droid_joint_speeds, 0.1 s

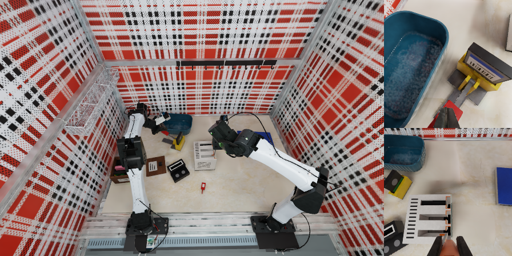R joints 52 92 98 -61 32 39, 312 -52 287, 71 7 -70, 7 -100 -3, 14. L joints 7 133 123 -66 43 74, 510 249 137, 27 -66 -70, -94 -33 -5, 0. Camera -138 87 896, 65 -1 -76, -1 -100 0

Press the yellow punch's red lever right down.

[0.00, 0.00, 0.00, 0.00, 0.00, 0.00, 1.00, 0.03, 0.16, 0.25, -0.12, 0.06, 0.06, 1.00]
